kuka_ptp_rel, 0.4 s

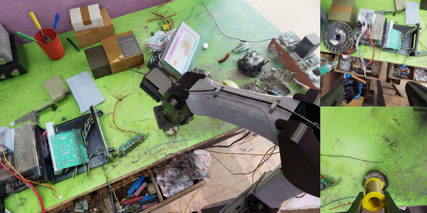R joints 15 98 66 -49 5 32, 329 -158 59, 18 -5 -98, -30 -95 -1, 31. L joints 12 76 99 -83 6 12, 277 271 314, 51 0 -86, -2 -100 -1, 92. Camera 120 22 701, 37 -25 -89, -56 -83 0

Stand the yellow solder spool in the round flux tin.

R: PTP_REL {A1 -0.15, A2 0.55, A3 -0.43, A4 0.79, A5 -0.28, A6 -0.27}
R: GRIP(25.3)
